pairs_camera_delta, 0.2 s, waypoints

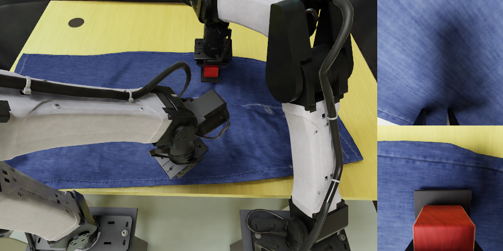R 67 -181 699, 2 29 96, 100 1 -3, 43. L -8 97 558, 8 46 89, 78 -58 23, 21. Camera 558, 0 -52 -86

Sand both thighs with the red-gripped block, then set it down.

R: position x=+4 y=+59 z=+1 rotation rx=-7.4 ry=+1.5 rz=-2.1 grip=-43 | L: position x=-7 y=+8 z=+4 rotation rx=-1.0 ry=-1.2 rz=+0.6 grip=-1
